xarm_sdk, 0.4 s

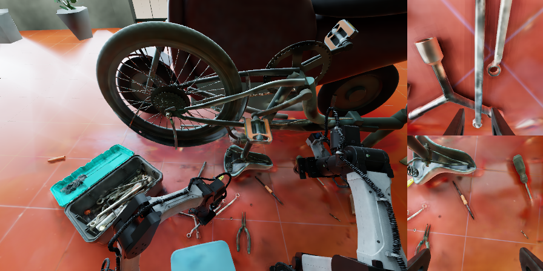R 277 -354 317, 48 0 -88, 2 -100 1, 94. L 212 43 52, -3 3 -100, -76 -65 0, 29. Camera -79 33 887, 69 -1 -72, -4 -100 -2
right.set_servo_cartesian([277.1, -354.5, 317.4, 179.4, -28.4, 1.2])
right.set_gripper_position(850)
left.set_servo_cartesian([212.2, 42.6, 51.8, 179.9, 2.2, -49.7])
left.set_gripper_position(261)

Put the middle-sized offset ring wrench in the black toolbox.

right.set_servo_cartesian([277.1, -354.5, 317.5, 179.4, -28.4, 1.2])
left.set_servo_cartesian([214.6, 41.3, 51.7, 180.3, 1.2, -49.7])
left.set_gripper_position(266)
